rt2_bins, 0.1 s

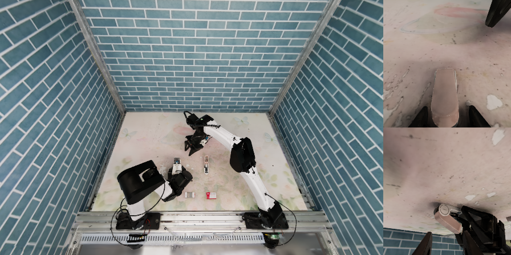R 345 71 76, -24 42 -87, -82 -57 -5, 36. L 275 131 13, 87 2 -48, 1 -100 -2, 49. Camera -133 65 884, 63 -1 -77, -1 -100 1

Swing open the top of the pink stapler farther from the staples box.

0 127 127 128 127 129 128 158 128 128 128 128 128 128 122
